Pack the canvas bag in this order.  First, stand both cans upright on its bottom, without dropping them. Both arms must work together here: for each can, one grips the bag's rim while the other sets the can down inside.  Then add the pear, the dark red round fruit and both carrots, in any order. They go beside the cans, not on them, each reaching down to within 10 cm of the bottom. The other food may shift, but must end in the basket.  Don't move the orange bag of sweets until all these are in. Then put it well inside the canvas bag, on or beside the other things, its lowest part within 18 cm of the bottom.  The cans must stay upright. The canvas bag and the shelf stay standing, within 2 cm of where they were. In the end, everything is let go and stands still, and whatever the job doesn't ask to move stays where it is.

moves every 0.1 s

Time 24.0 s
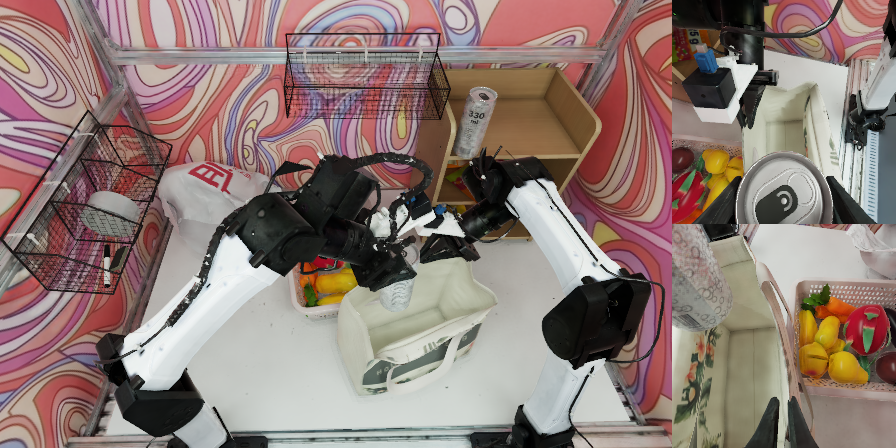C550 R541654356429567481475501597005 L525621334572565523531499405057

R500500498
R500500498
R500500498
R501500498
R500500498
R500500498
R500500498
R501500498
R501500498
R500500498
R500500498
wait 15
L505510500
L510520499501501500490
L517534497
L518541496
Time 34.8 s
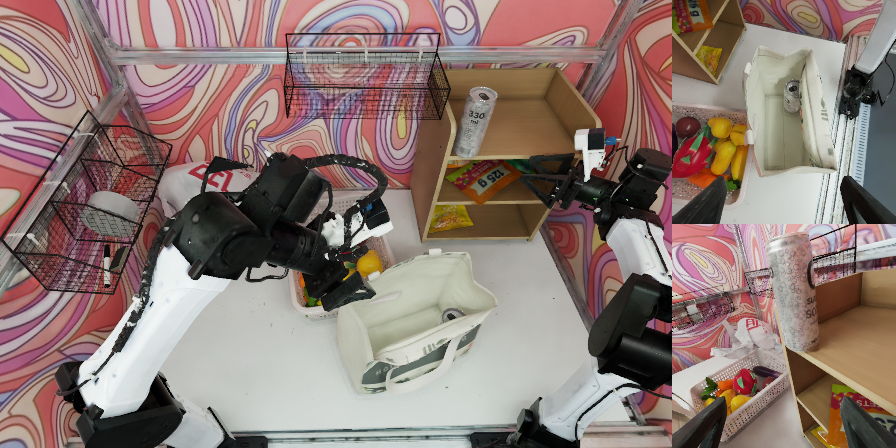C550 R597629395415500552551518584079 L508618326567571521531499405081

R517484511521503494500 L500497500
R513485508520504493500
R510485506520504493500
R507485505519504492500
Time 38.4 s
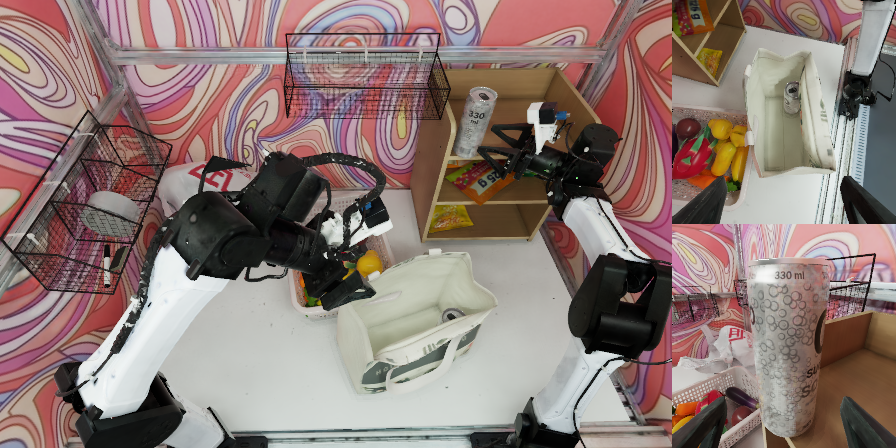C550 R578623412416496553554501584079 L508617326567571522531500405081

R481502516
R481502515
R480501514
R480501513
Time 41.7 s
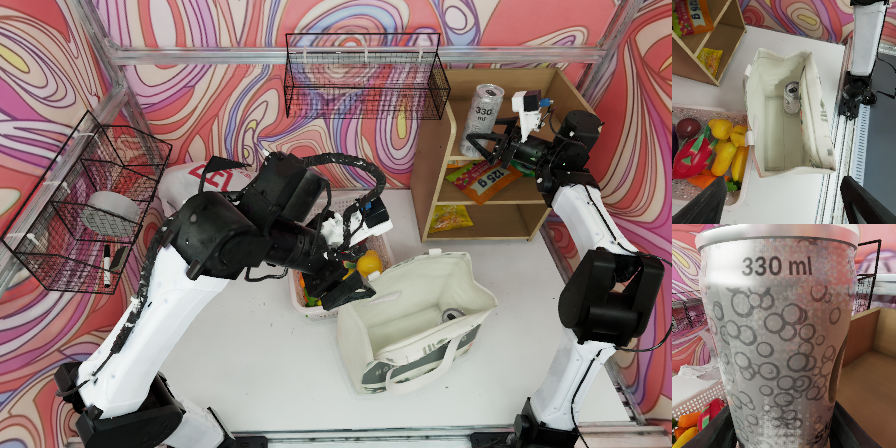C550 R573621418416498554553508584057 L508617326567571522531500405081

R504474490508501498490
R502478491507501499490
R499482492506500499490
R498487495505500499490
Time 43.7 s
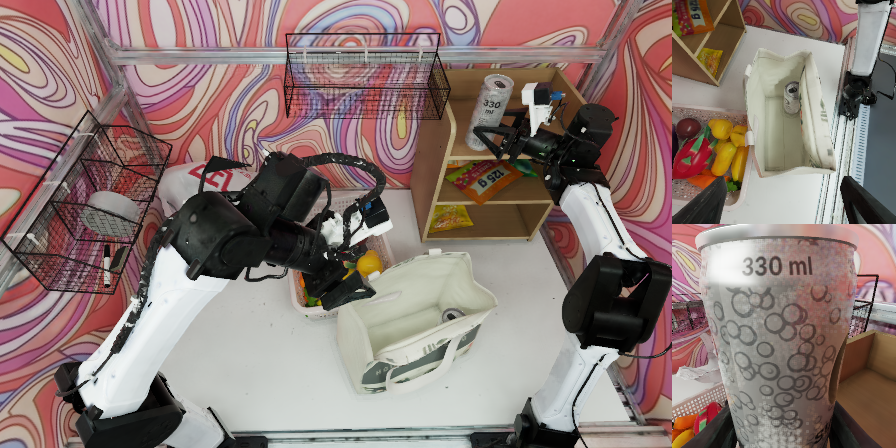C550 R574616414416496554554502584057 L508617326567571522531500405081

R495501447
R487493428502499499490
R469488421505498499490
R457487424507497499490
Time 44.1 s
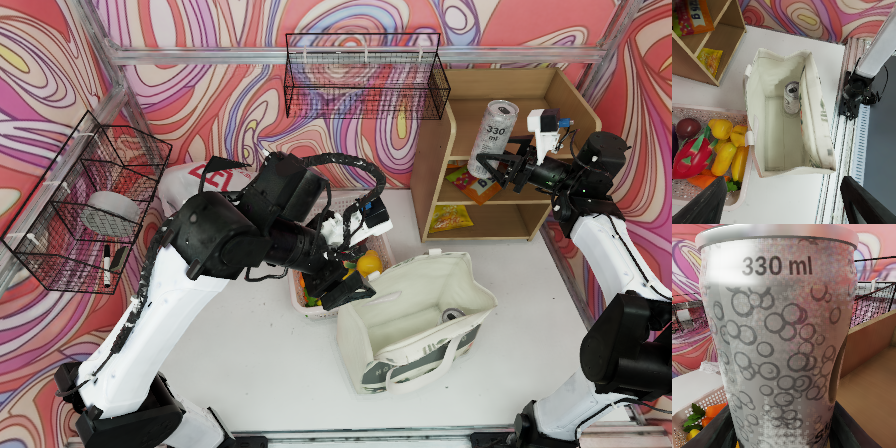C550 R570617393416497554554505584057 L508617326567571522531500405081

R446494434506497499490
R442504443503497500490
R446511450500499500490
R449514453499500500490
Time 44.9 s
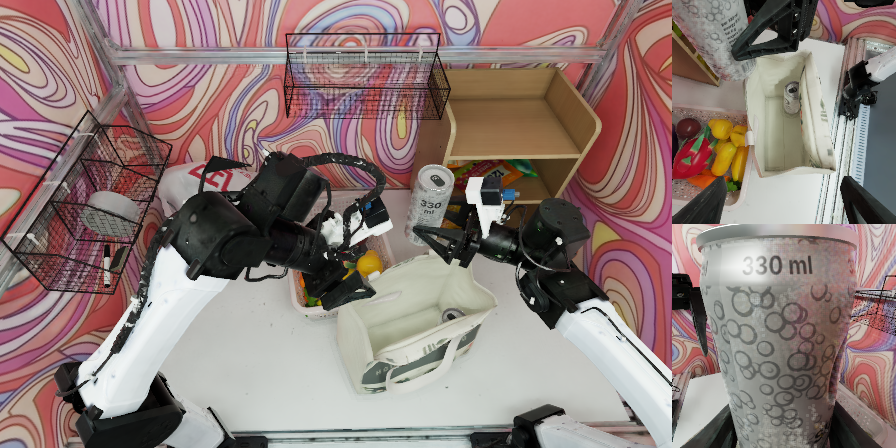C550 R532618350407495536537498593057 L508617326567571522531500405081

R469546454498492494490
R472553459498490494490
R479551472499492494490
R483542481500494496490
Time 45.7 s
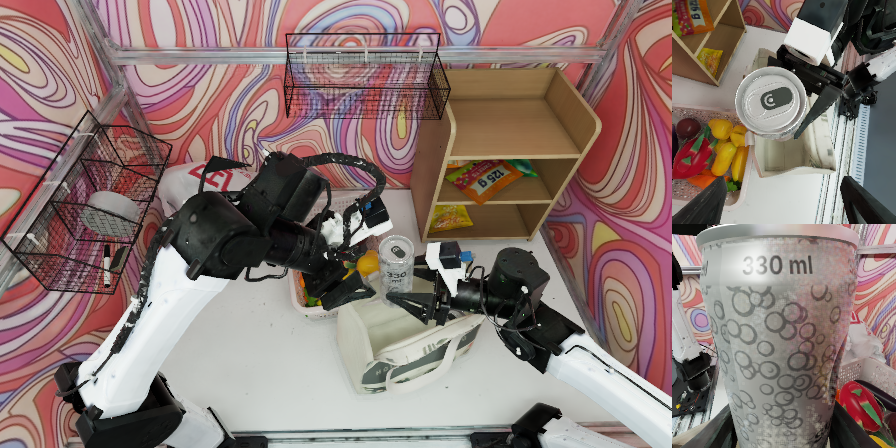C550 R522638334403506524524499597057 L508617326567571522531500405081

R499496499504500503490
R499497499503499502490
R499498499503499502490
R499497499
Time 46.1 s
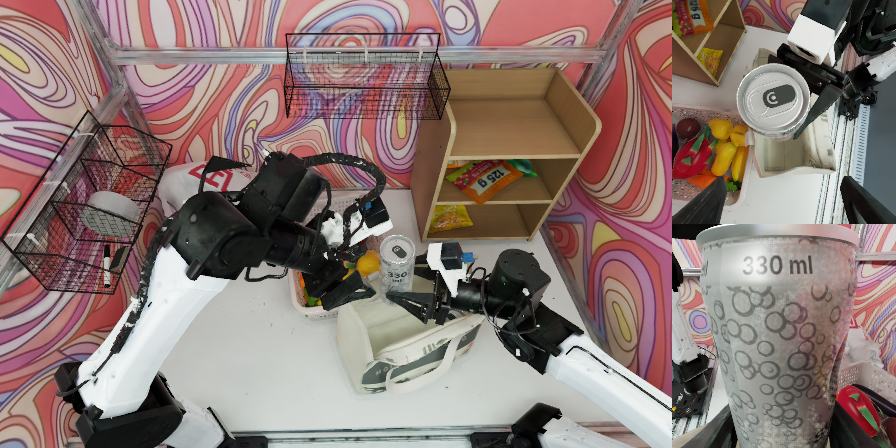C550 R522637334403504524524497597057 L508617326567571522531500405081

hold
hold
hold
R499502499
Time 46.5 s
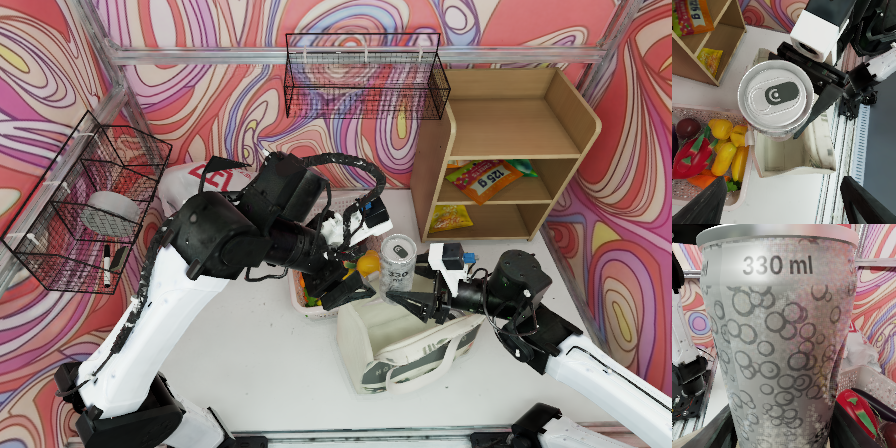C550 R522637334403502524524496597057 L508617326567571522531500405081

R499503499
R499503499
R499502500
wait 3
L510500504499501501500
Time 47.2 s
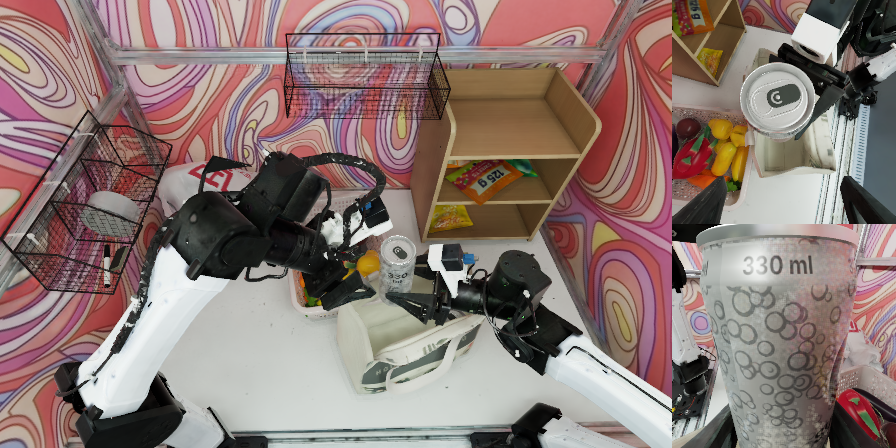C550 R522637334403502523523496597057 L508617327567571522531500405081

L520500509
L526501511
L526503508498500502500
L524500504498500501495
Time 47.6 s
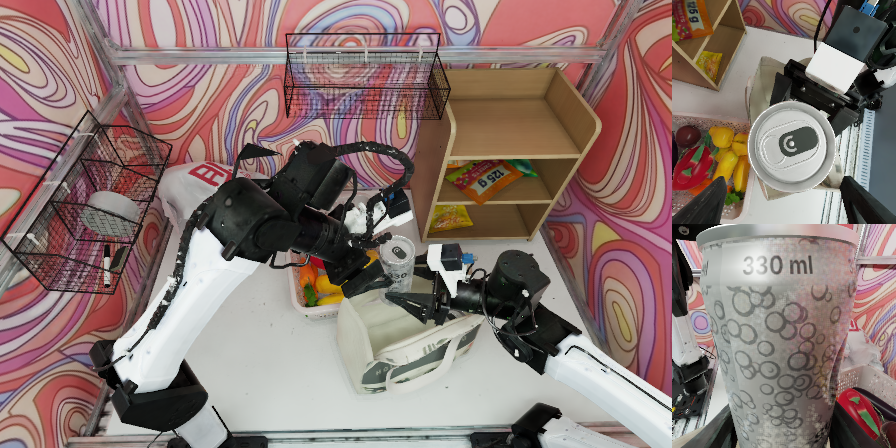C550 R522637334403503523523496597057 L516618332566572521530500405080

L522496502499500500495
L518498501499499500494
L517500500
L510501498
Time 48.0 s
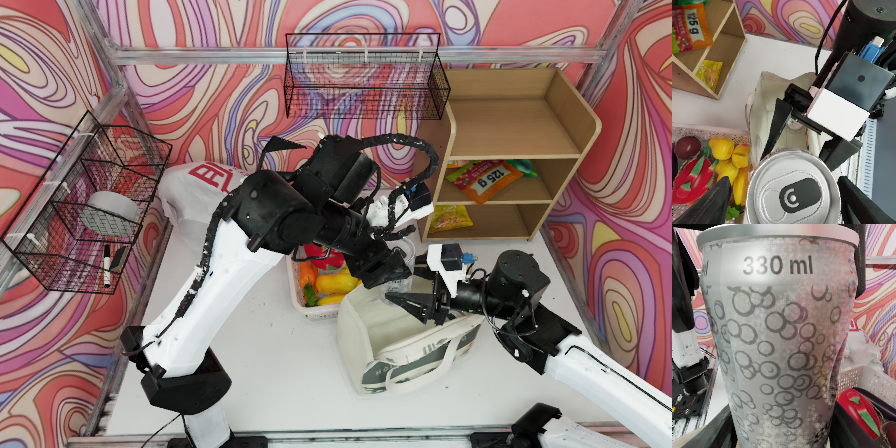C550 R522637334403503523523496597057 L523617334567571521530500405074

L505501497
L500501495498499501470
L499500494498500501470
L499499495499500500483
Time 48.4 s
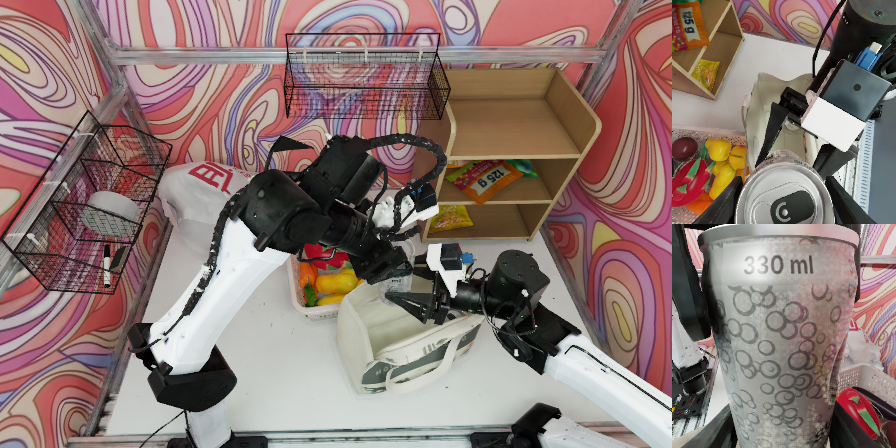C550 R522638334403503524524496597057 L524618333566572520530499405057

L499499498499499500489
L498499498500499500489
L498499498499499500489
L498500498
L499499498
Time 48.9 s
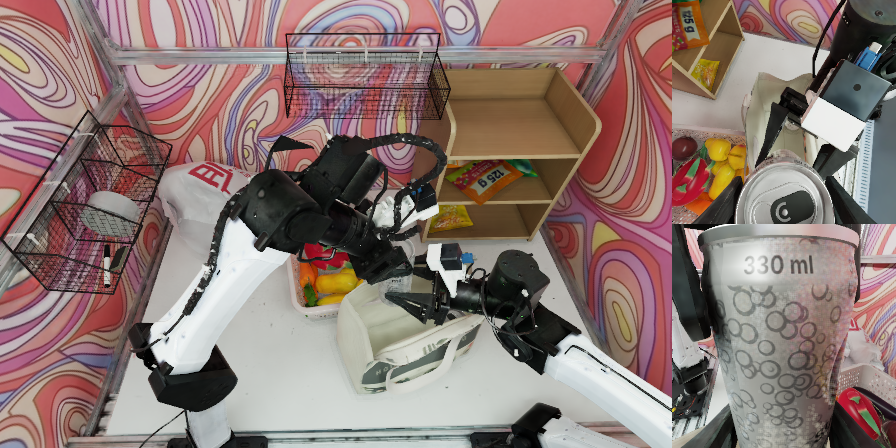C550 R522638334403503523523497597056 L524618333566572520530499405057

L499499498
L499499499
hold
hold
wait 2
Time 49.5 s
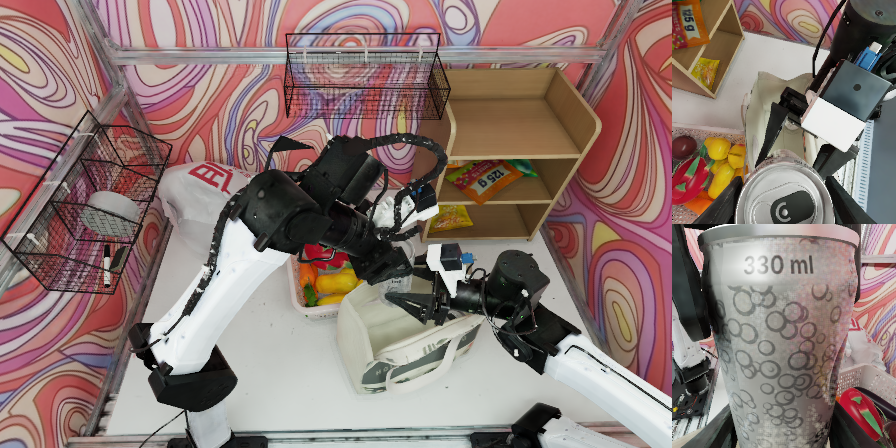C550 R522638334403503523523497597056 L524618333566572520531499405057

R501499501500501500524
R501499501500501500524
R501500501500501499519
R501508502497501498500 L504494502503502497490
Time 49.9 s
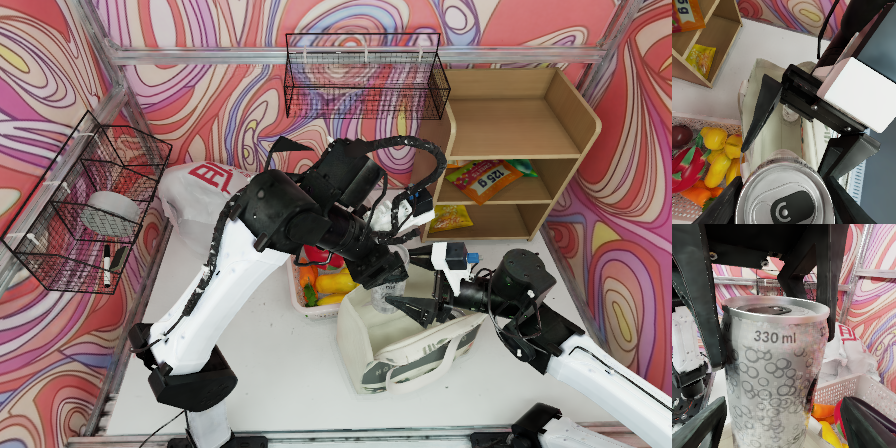C550 R522634334403499523523492597079 L522620332563576519533496406057

R500514503495501497500 L507491504504502496490
R500515502494501497500 L507491504504502496490
R499515502494500497500 L507492504504502496490
R499514502494500497500 L506494503503502496490
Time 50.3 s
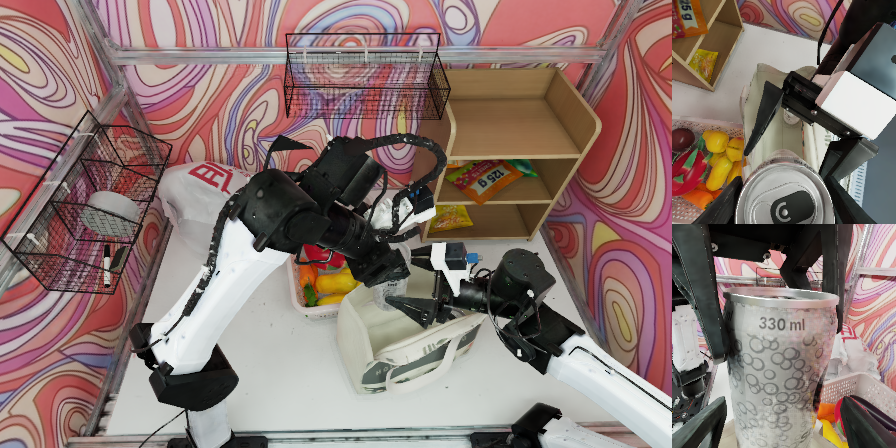C550 R522634334403500523523493597079 L522619332564574520532497405057

R499512501496500498500 L505496502502502497490
R499510501497500499500 L503498500
R500507500 L501500498
R500504501 L500502498
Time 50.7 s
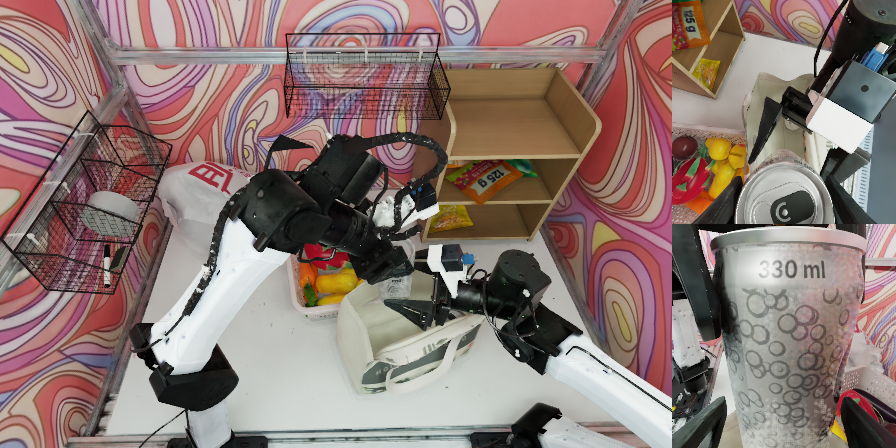C550 R522637334403503523523495597079 L524618333566572520531499405057

L499502498
L499501498
L498498498
L498497498
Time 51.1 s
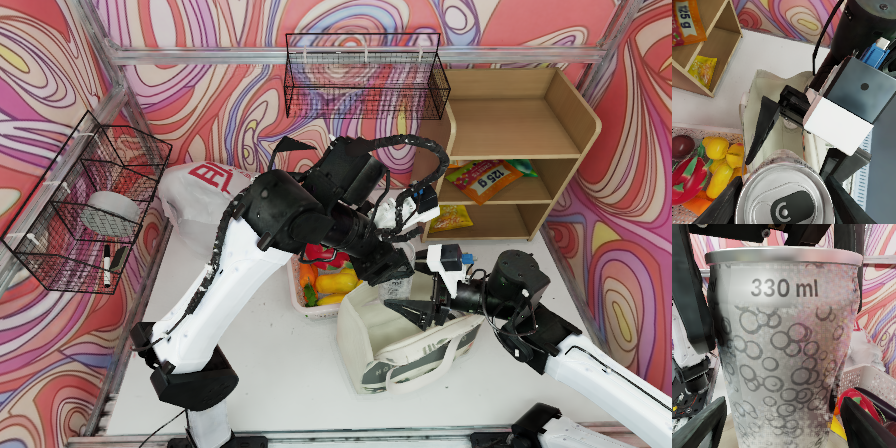C550 R522637334403503523523496597079 L524619333566573519530498405057

L498497499
L498497498
L498497499
L498497499
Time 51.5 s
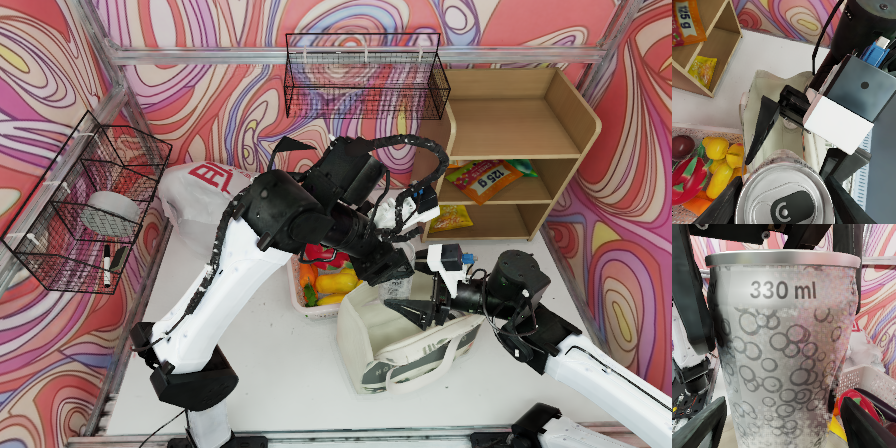C550 R522637334403502523523496597079 L524619333566573519530498405057

L498497499
L499498499
hold
hold
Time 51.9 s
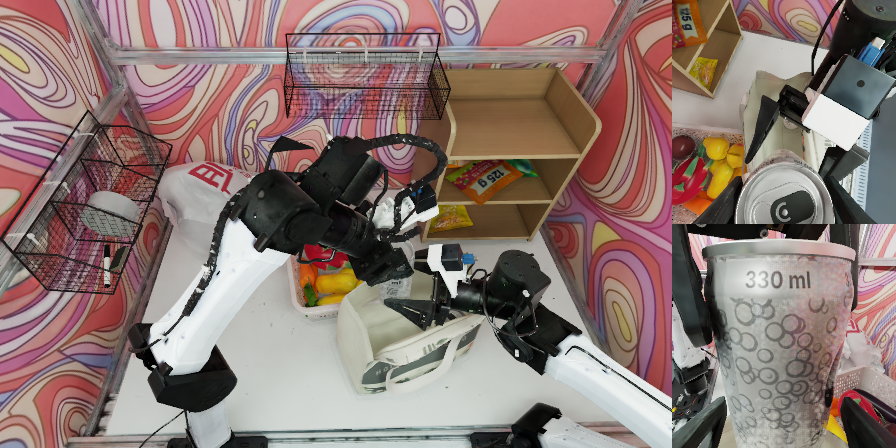C550 R522637334403502523523496597079 L524618333566572520530498405057

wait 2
R512500496498500493500
R525499493496501487500
R536498495495498479495
R541494495496494475495
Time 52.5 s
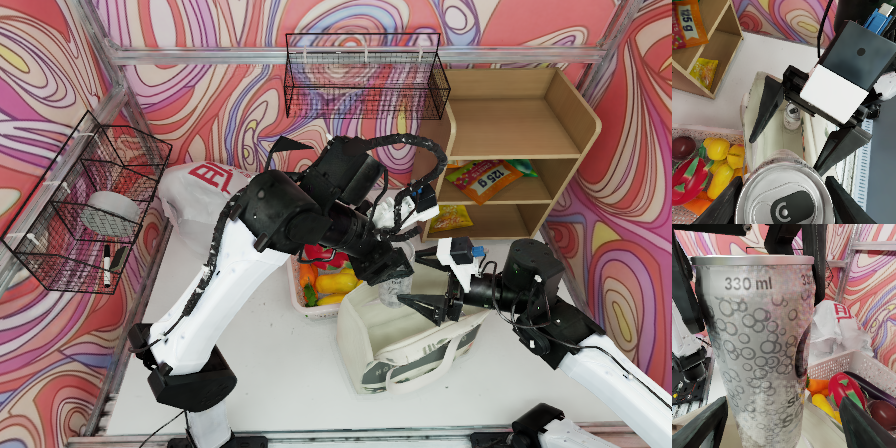C550 R529635336405514527526495596076 L524618333567572520530499405057

R533505502494487473486
R526519507491482473489 L498502498
R515531509488477473482 L498502498
R512533508488476474487 L498502498
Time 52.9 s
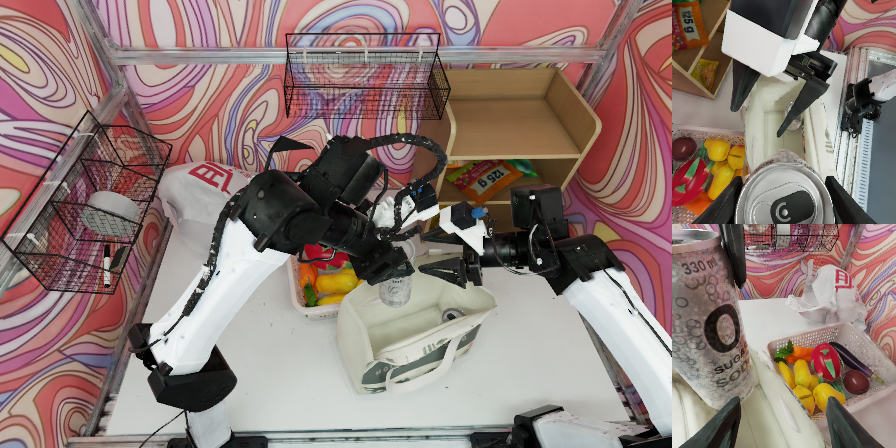C550 R537637348410541517516493599055 L524618333566572520530498405057

R510527504491475476481 L499501499
R510519502493475478487
R510520500494479481490
R510523497492482482500
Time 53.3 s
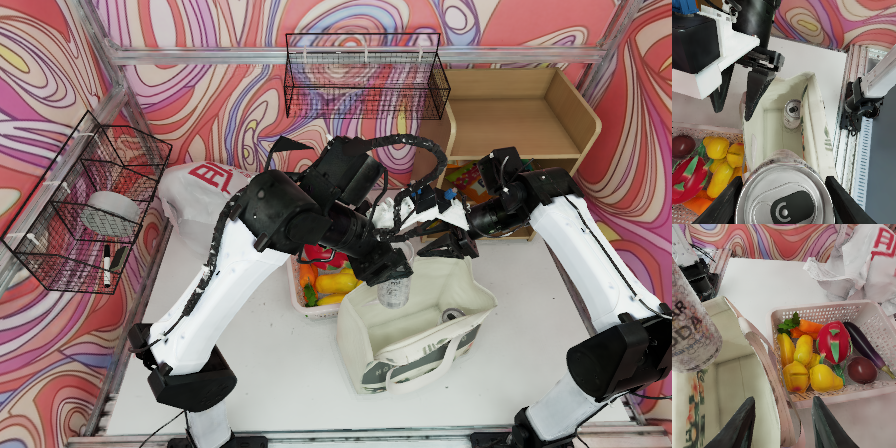C550 R538643357420560499495495600037 L524618333566573520530498405057

R510524490492484486500
R508521489494485490500
R506521485494486494500
R504520484495488497500
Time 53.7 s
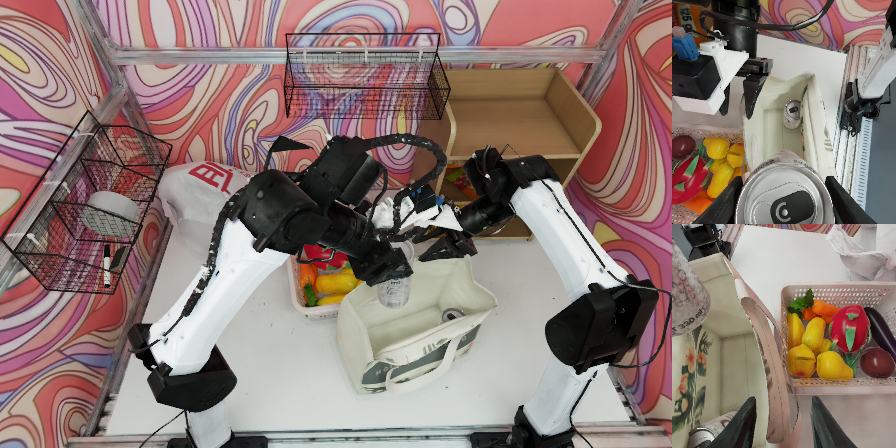C550 R539651359427568488482498598036 L523618332566572520530498405057

R503511485495491499500
R502506485495494500500
R502503486494496500500
R502502486493497500500
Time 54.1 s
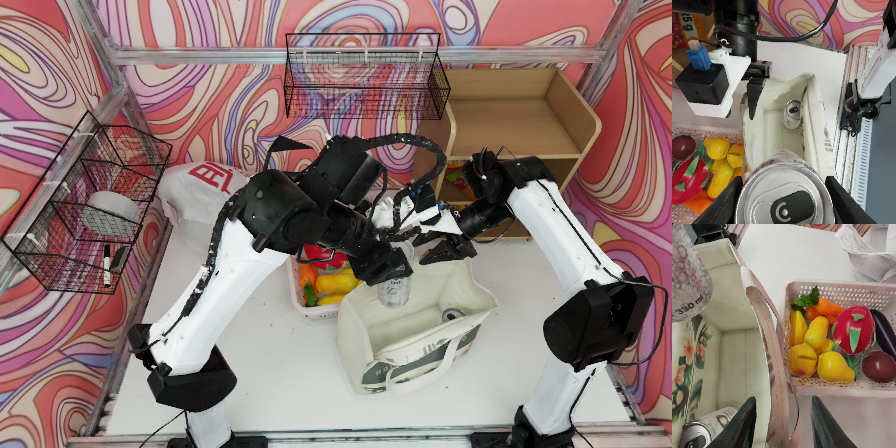C550 R540653358428568487477495597036 L523618332566572520530498405057

R501502486492498500500
R501502486492498500500
R501502487492498500500
R501501490493499500500
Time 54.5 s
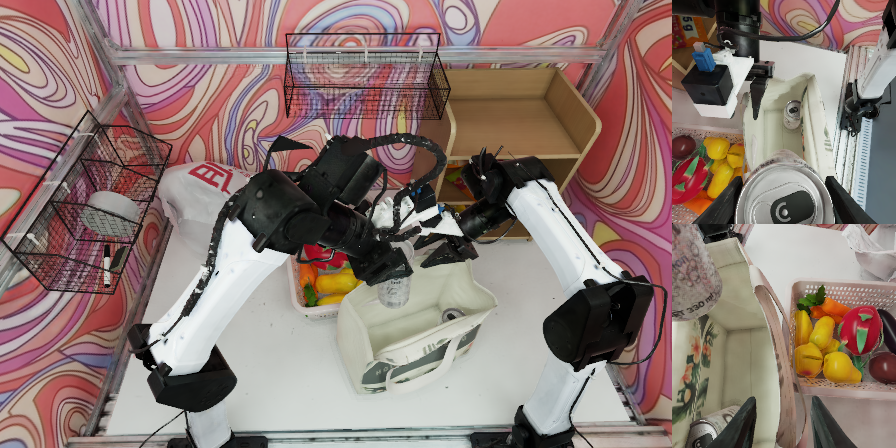C550 R540653356429568483476499597036 L523618332566572520530498405057

R500500493495499500500
R499498495497500501500
R499497497
R499496498
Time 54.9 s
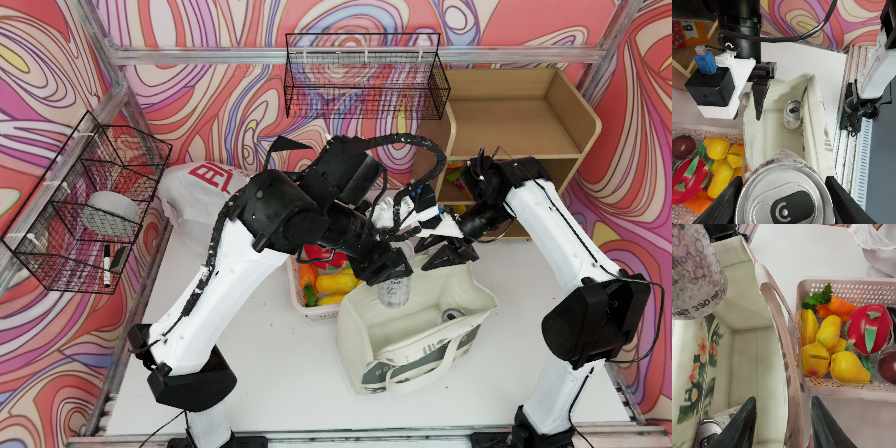C550 R540654355430568481475501597036 L523618332566572520530498405057

R499497498
R499497498
R499497498
R500498498
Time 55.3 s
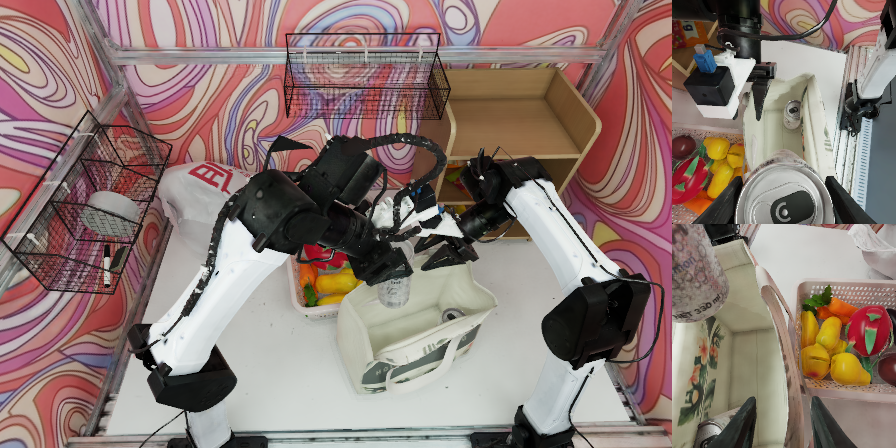C550 R540654355429568481475502597036 L523618332566572520530498405057

R500498498
R500498499
R500499499
R501499499
R501499499
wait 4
R501499498500500500464
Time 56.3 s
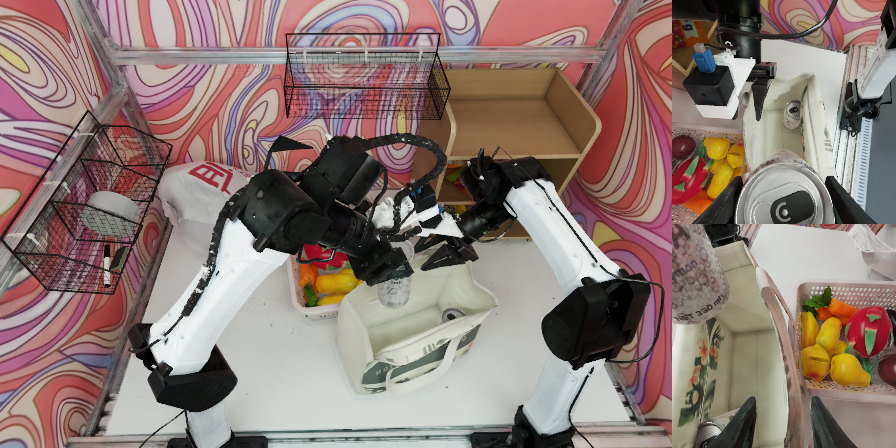C550 R540653355429567481475502597026 L524618333566572520530498405057

R501499497500499500464
R501499497500499500485 L504512499500498501490
R501499497 L509525499501497502490
R501499497 L514541499501495503490
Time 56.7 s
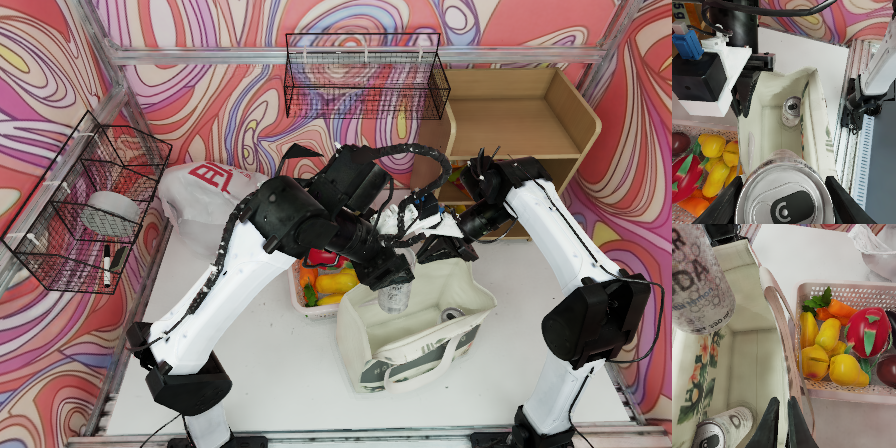C550 R540653355429567481475501597005 L525625332563576518531497405057

R501499497 L517544498503494502490
R501499497 L522546501506491499490
R501499497 L525548505507489497490
R501499497 L525548508508487496490
